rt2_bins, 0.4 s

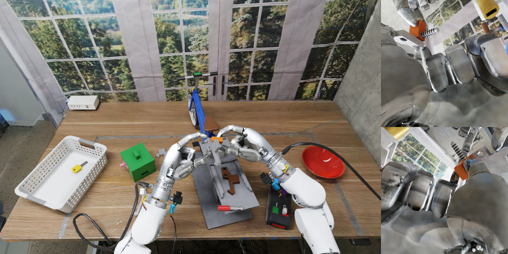R 498 -23 316, -12 99 -4, -98 -13 -13, 12, tips -33 -155 235, -33 -176 236, -11 -149 138, 9 -149 135, 27 -154 126. L 478 11 317, 21 -95 25, 97 22 3, 53, tips -59 136 235, -58 199 234, -27 152 133, -6 155 129, 17 164 122. Camera 30 38 850, 70 4 -71, 5 -100 0

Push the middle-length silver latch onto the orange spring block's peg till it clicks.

0 135 126 126 129 126 128 255 128 128 128 128 128 128 128 128 128 128 128 128 128 128 128 120 152 119 131 130 130 178 130 133 127 130 123 128 128 128 128 128 128 128 128 128 128
